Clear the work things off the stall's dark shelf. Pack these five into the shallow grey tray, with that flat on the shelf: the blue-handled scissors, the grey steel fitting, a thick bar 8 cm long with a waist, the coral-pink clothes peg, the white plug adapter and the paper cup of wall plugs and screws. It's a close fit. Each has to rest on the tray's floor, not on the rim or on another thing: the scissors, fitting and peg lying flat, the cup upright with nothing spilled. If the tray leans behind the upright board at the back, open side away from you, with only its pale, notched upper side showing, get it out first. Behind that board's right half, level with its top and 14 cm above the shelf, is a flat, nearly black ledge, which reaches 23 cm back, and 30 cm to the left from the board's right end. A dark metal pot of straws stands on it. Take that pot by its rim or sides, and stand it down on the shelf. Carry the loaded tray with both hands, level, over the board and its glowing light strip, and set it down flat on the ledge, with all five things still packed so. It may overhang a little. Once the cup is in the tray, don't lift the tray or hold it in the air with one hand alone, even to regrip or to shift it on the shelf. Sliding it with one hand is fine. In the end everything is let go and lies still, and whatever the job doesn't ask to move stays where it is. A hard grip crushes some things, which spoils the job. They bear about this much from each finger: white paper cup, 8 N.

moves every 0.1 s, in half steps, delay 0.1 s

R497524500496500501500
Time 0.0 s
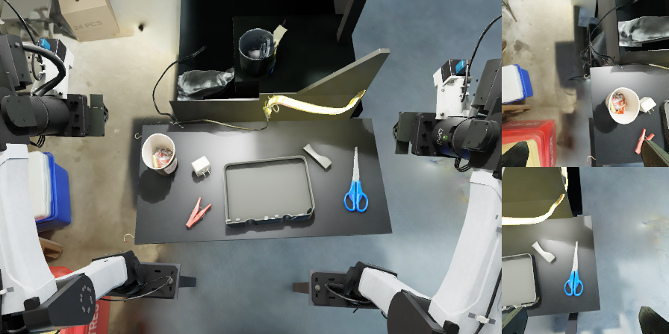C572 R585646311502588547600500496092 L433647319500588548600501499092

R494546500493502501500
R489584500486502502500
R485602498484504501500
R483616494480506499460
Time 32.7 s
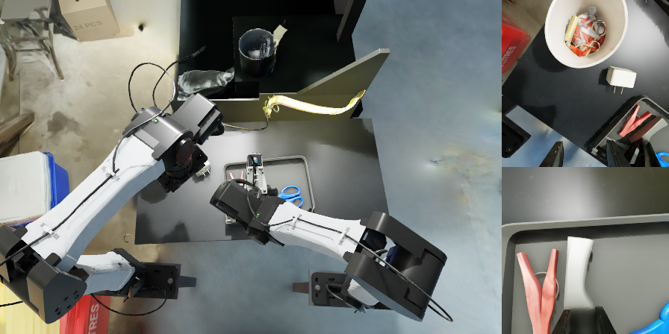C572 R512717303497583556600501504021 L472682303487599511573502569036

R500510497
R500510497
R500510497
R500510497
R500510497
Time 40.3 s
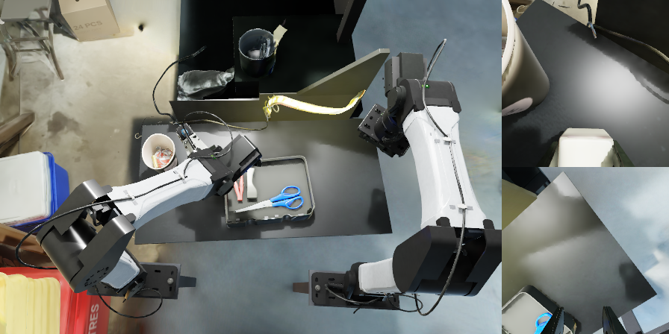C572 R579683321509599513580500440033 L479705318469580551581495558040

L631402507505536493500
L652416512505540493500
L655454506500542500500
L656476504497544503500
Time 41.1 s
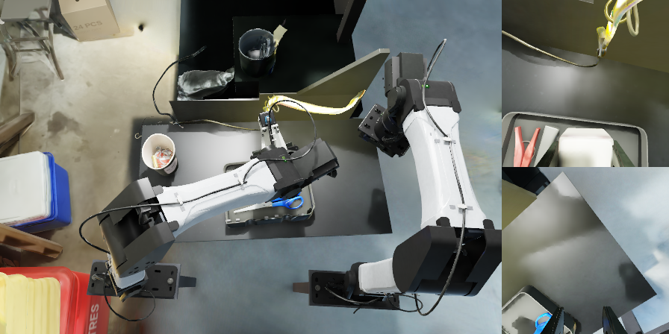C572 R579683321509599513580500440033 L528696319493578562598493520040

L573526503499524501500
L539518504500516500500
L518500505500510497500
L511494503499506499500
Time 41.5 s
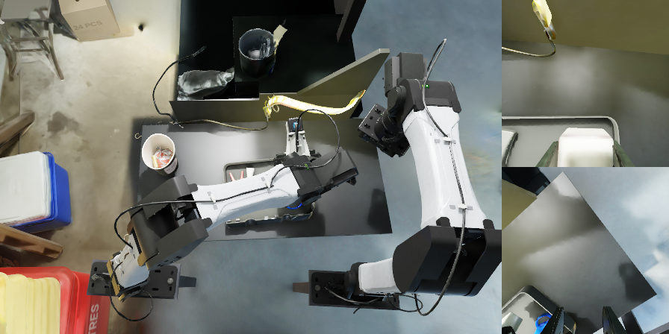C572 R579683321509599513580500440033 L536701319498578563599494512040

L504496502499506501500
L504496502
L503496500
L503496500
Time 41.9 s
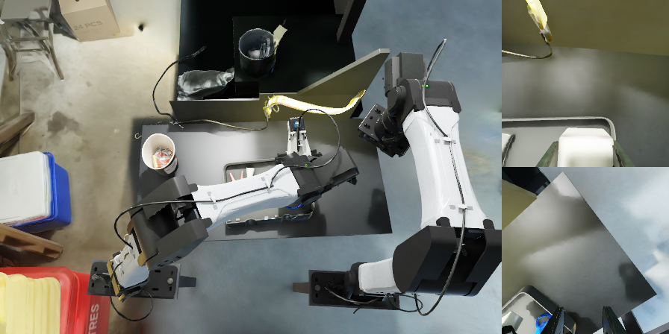C572 R579683321509599513580500440033 L536701319498578563599494511040

L503496500
L504496502
L503496500
L503496503
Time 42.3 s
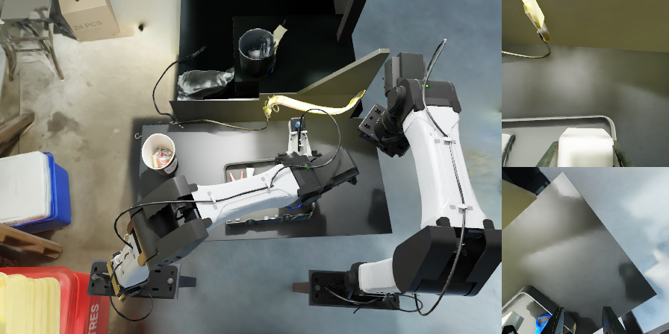C572 R579683321509599513580500440033 L536701319499578562599495509040

L503496503
L503496503
L501496501
L504506502500500500500
L507518499497500503500
L507532499497500506500
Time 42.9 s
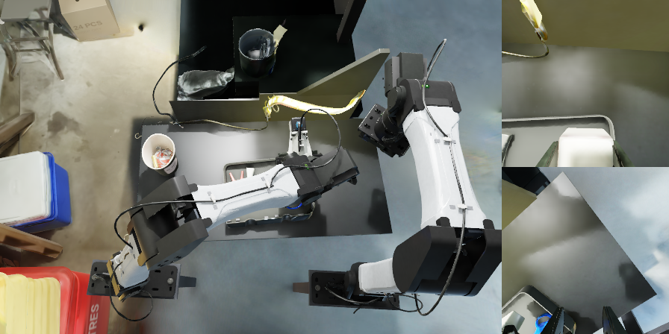C572 R579683321509599513580500440033 L537701319499578562599494508040

L506542500495500507500
L503548500495498507500
L503546500495498507500
L503542500495498507500
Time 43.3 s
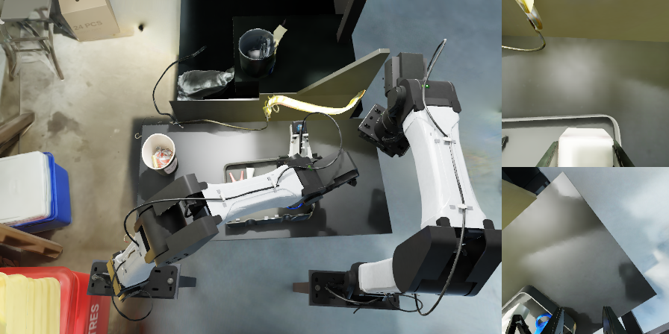C572 R579683321509599513580500440033 L537707319496580560600498508040

L504540502497498506500
L506530503
L506522503500498503500
L504512502
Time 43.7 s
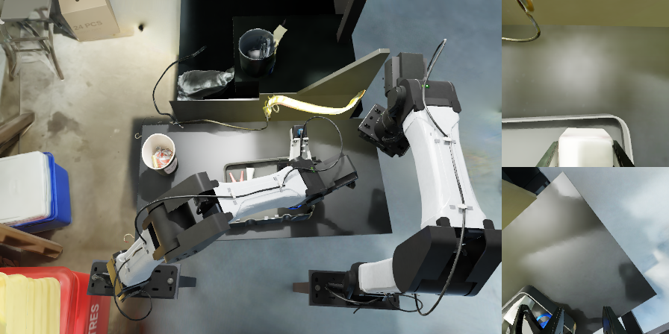C572 R579683321509599513580500440033 L537713319494580559600502508040

L503508503
L501506501
L501504501
L501506501
L500504500
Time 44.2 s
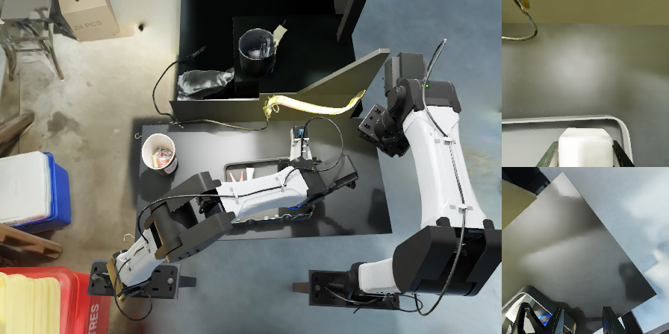C572 R579683321509599513580500440033 L537714319494581559600502508040

hold
hold
hold
hold
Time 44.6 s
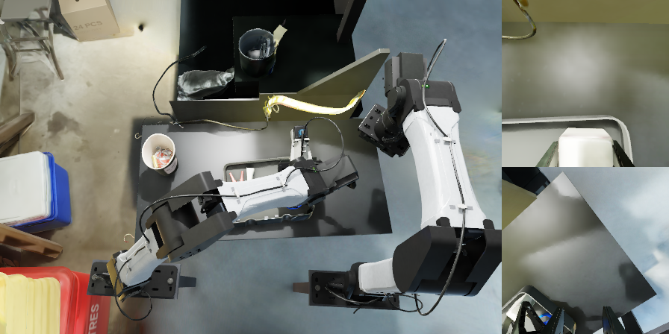C572 R579683321509599513580500440033 L537714319493581559600502509040

L500500500500500500514
L500500500500500500508
hold
hold
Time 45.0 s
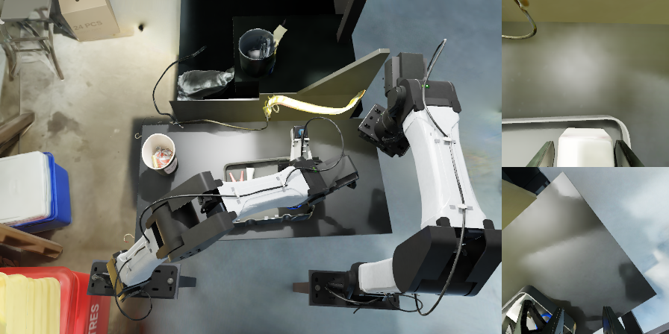C572 R579683321509599513580500440033 L537714319493581559600502509050

hold
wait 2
L500486500501500499500
L500470500503500494500
L501442501506500489500
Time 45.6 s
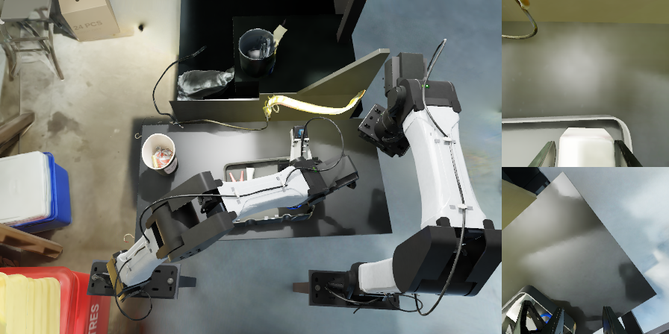C572 R579683321509599513580500440033 L537714319493581559600502509049

L503412500509500483500
L469392502505502482500
L433382501499504482500
L387402498491506490500
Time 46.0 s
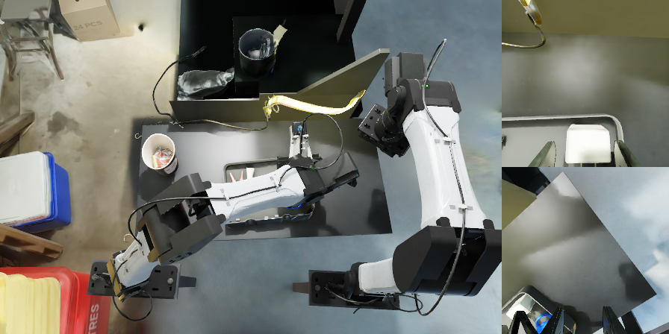C572 R579683321509599513580500440033 L536705318497580560600497509049

L356430503483508496500
L343452501477510502500
L346460492474514502500
L352462490473516500540
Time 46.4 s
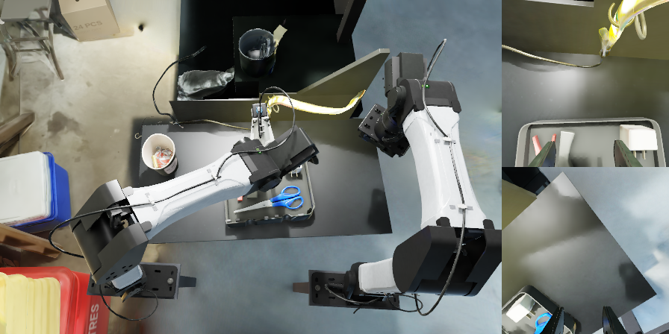C572 R579683321509599513580500440033 L513692320497583555599496511049

L355466487475518499540
L355470487475520499523
L356476486475522499500
L359482486476524498500
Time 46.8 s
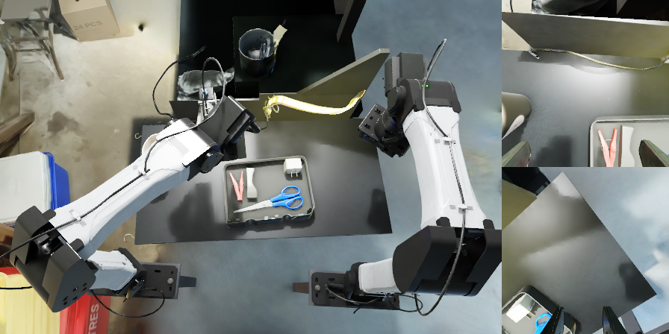C572 R579683321509599513580500440033 L486684322496589545599499511090

L362488486475526496500
L382506487478528496500
L403518489480530494500
L450524487488528492500
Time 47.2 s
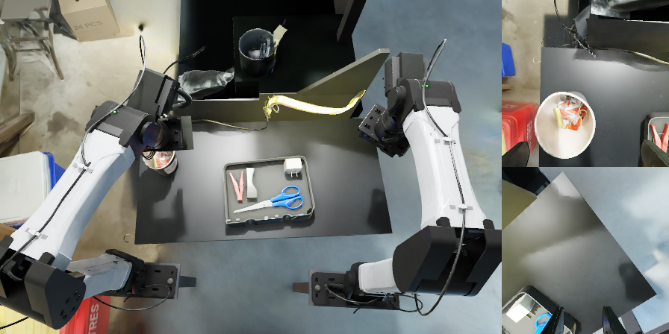C572 R579683321509599513580500440033 L460682323495594534599502510091

L485530481492524491500
L509522481498520491500
L510512488500512492500
L507504490500508492500
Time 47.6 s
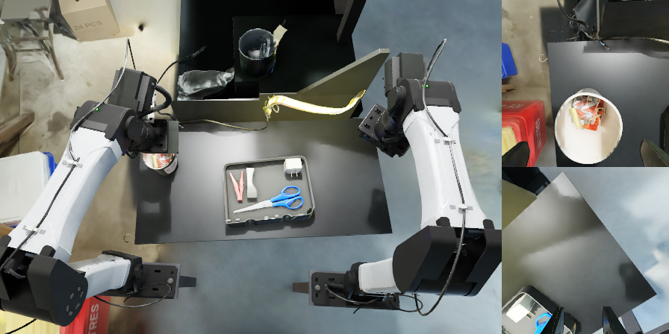C572 R579683321509599513580500440033 L455686322498596529600502502091

L506500492503506492500
L506500492503504492500
L505500490503504492500
L503500492502504493500
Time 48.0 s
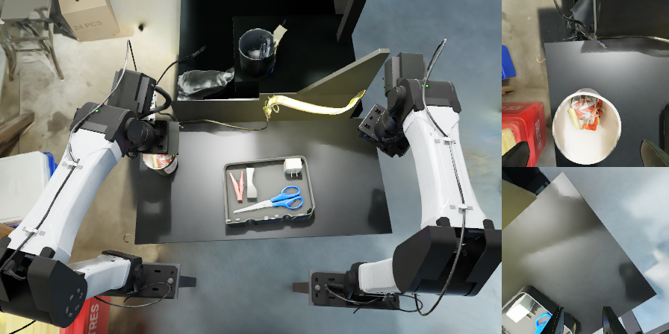C572 R579683321509599513580500440033 L456686321499596529600501500091

L503500494
L503502497
hold
hold
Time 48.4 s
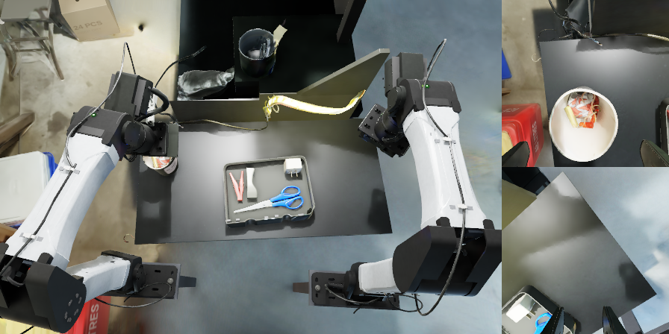C572 R579683321509599513580500440033 L456686321502595530600498498091

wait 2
L499508501496496501500
L499518501493494501500
L499534501486492502500
L499548501481490503500
L499556501477490505500
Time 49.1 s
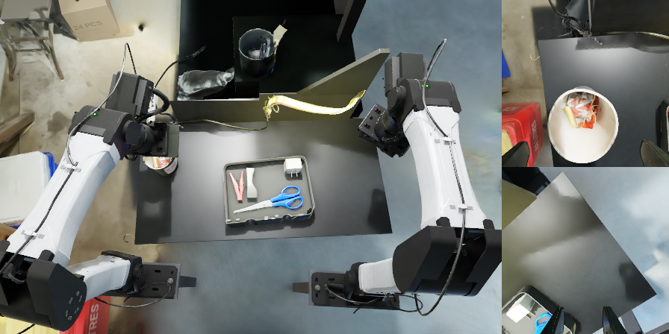C572 R579683321509599513580500440033 L456688321502596527600498499091

L499554499480492505500
L499550499480494505500
L499546499481494506500
L499538499484496504500
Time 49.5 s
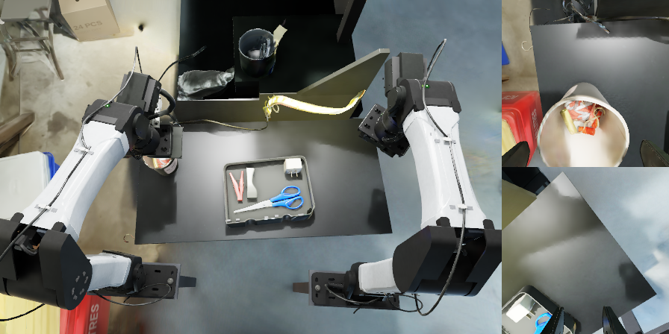C572 R579683321509599513580500440033 L456695320500598518600500501091

L499528499487496504500
L500516500493496504500
L499514501494496503500
L499510501494496503495
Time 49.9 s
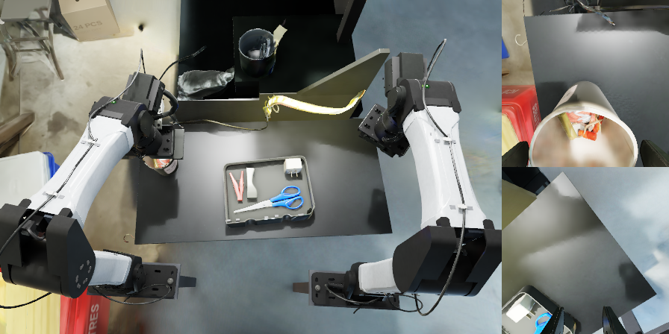C572 R579683321509599513580500440033 L456698320499599514600501501091

L499510501496496501495
L499510501497496503495
L499510501497496503495
L499508501497496503495
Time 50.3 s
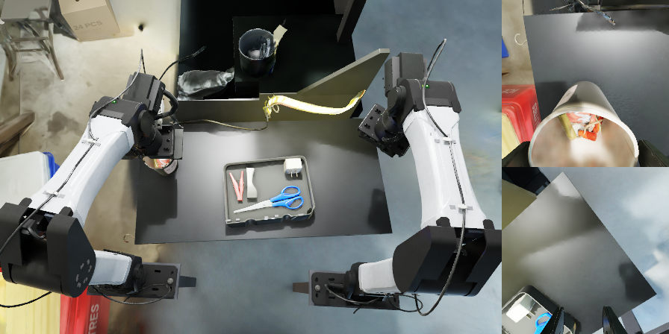C572 R579683321509599513580500440033 L456698320499599513600501502084

L500506500497498503495
L500502500499500501495
L501498501501500501495
L501496501501500501495
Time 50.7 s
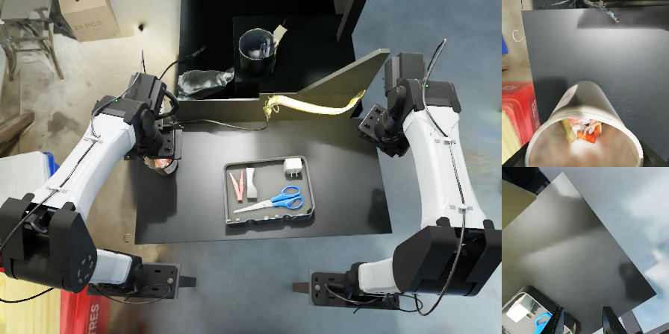C572 R579683321509599513580500440033 L456699320499599511600501503078

L499496501501500501495
L499496501500500500495
L499496501500500500495
hold
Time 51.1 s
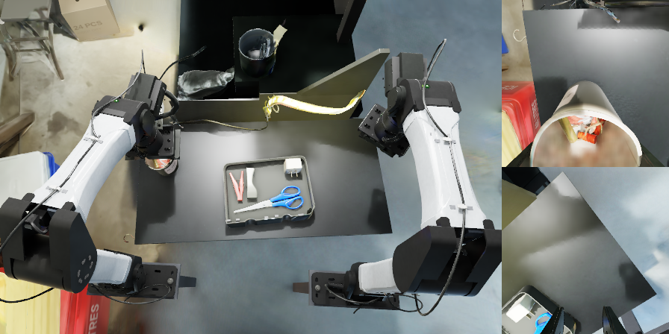C572 R579683321509599513580500440033 L456699320498599512600501504072

hold
hold
hold
L500484503507502499500
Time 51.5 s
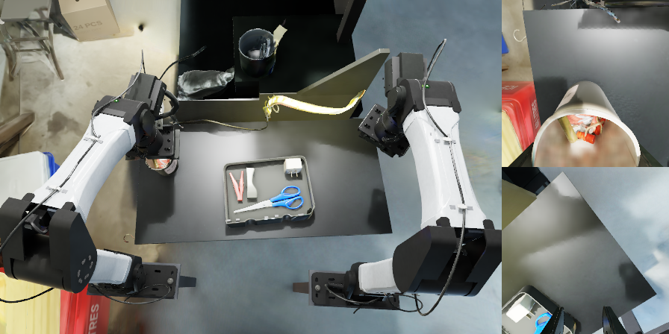C572 R579683321509599513580500440033 L456699320498599511600501504070

L501470504511502498500
L503444506523502495500
L504418504534500493500
L534414499529502493500
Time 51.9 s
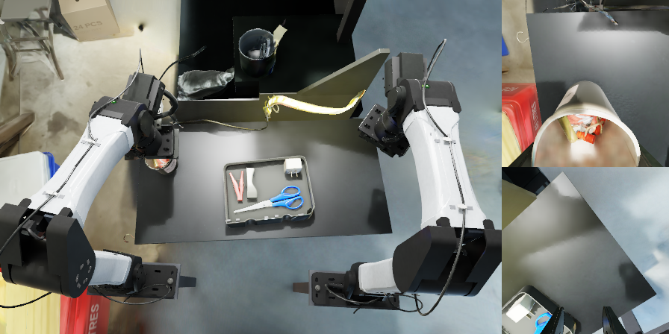C572 R579683321509599513580500440033 L456696320499599516600500504070

L560424491519502494500
L588446487507502496500
L594456484504498496500
L597464487502494496500
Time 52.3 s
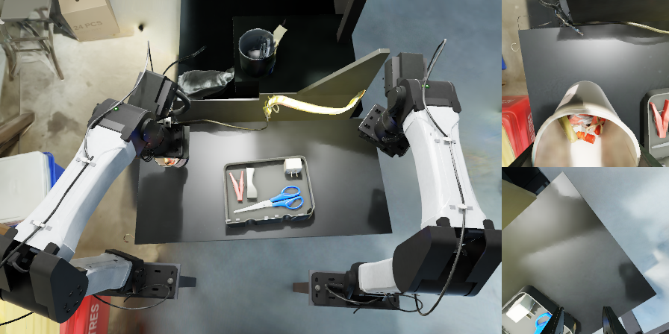C572 R579683321509599513580500440033 L467685318503597524600498499070

L595474488500492497500
L597480487499490499500
L597482487499490499500
L598484486499492496500
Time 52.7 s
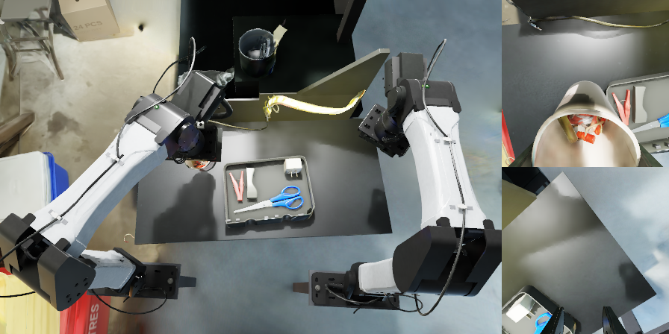C572 R579683321509599513580500440033 L484681315504598522600497497070

L598488486499492496500
L598494483497492497500
L600498484497492497500
L600504484499494499500
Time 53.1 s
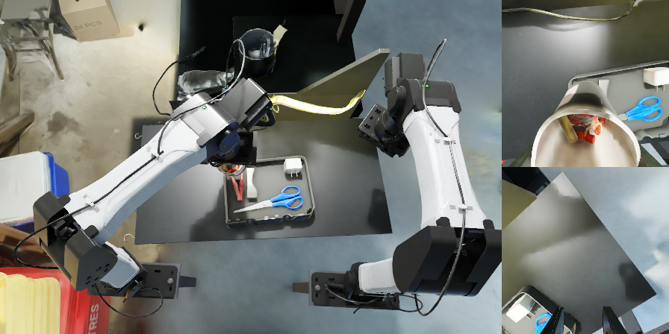C572 R579683321509599513580500440033 L501679311505598519600496496070

L600506484499494499500
L587516485499494499500
L576526488500494497500
L543528493500494497500
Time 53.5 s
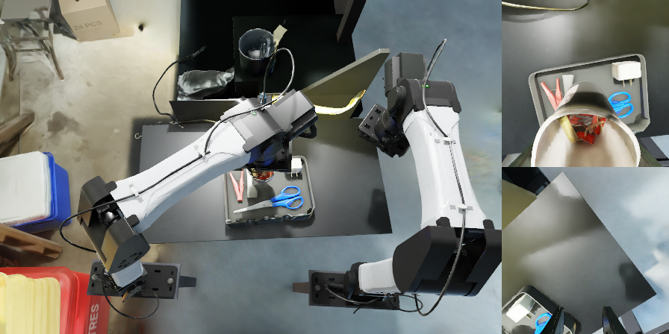C572 R579683321509599513580500440033 L517682308505598517600495496070

L524522500503494497500
L508512503
L500510500
L499512499
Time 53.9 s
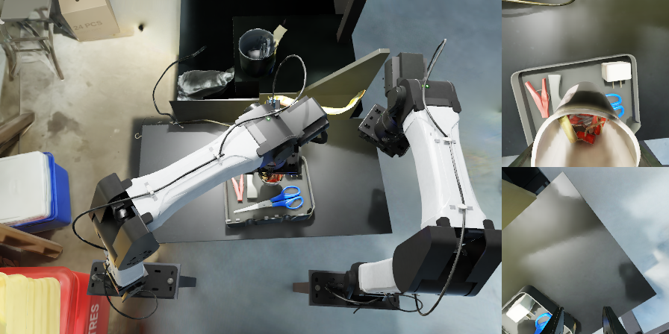C572 R579683321509599513580500440033 L522684308507598518600494499070

L499512499
L499512499
L499512499
L497510497
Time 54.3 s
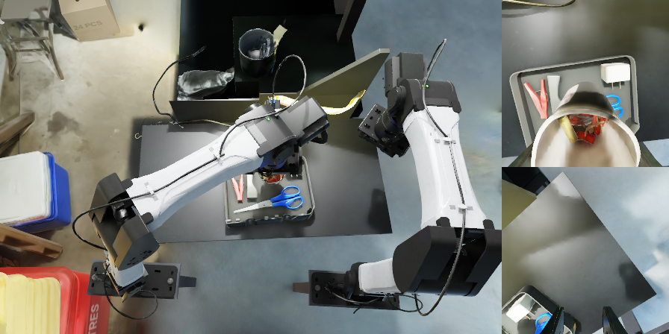C572 R579683321509599513580500440033 L522684308507598518600493499070

L497506497
L499504499
hold
hold
